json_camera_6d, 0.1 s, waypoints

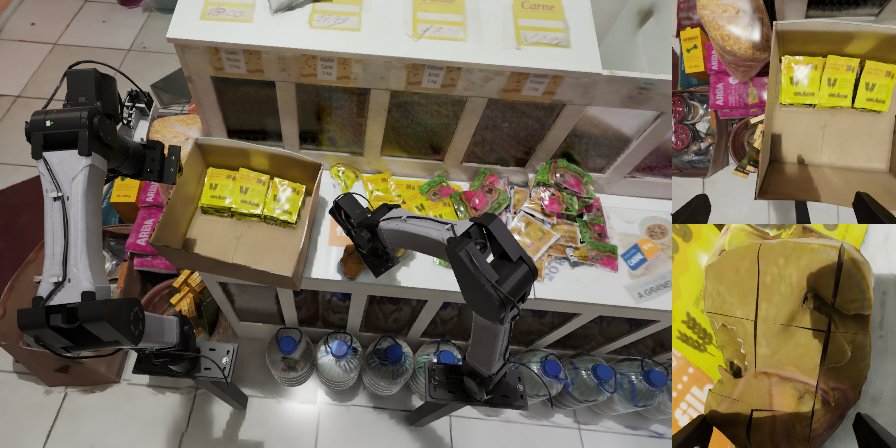R 89 58 1002, 12 15 98, 55 81 -19, 92. L -339 -105 758, 1 4 100, 99 10 -1, 92. Camera 919, 2 -52 -85
{"right": {"position": [0.089, 0.058, 1.002], "rotation": [0.823, -0.567, -0.013, 0.554, 0.809, -0.194], "gripper": 0.092}, "left": {"position": [-0.339, -0.105, 0.758], "rotation": [0.101, -0.994, 0.041, 0.995, 0.101, -0.013], "gripper": 0.092}}

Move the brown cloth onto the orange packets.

{"right": {"position": [0.086, 0.058, 1.011], "rotation": [0.831, -0.557, 0.003, 0.549, 0.818, -0.173], "gripper": 0.092}, "left": {"position": [-0.339, -0.105, 0.758], "rotation": [0.101, -0.994, 0.041, 0.995, 0.101, -0.014], "gripper": 0.092}}
